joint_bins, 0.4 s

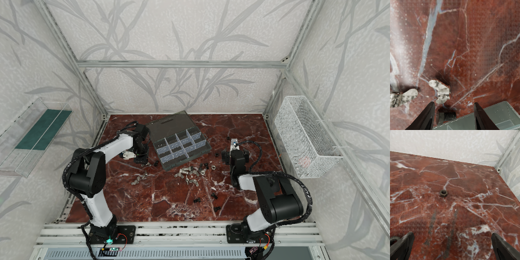R joints 12 89 24 40 20 -3, 387 -283 85, 90 -16 -40, -9 -98 19, 93. L joints -15 108 75 -49 0 -107, 358 211 41, 13 -3 -99, 99 6 13, 46. Camera -118 -66 885, 63 0 -78, 0 -100 0

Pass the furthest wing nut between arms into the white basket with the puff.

128 128 128 128 128 128 255 128 129 130 127 127 128 127
